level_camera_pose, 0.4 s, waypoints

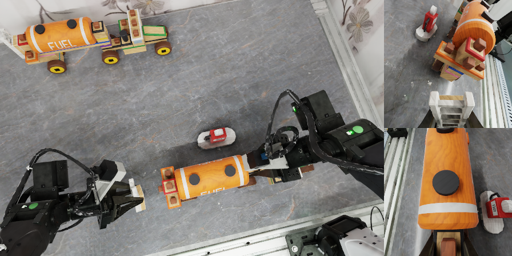R 142 631 81, -69 71 -16, -21 2 98, 31. L -132 659 19, 87 46 18, 41 -46 -78, 31. Camera 759, 0 96 27, 100 0 0
R535658270431571484479502598031 L467665255587546518541454422031

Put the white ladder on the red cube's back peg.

R535658270431571483479502598000 L470659255593530521526487404000
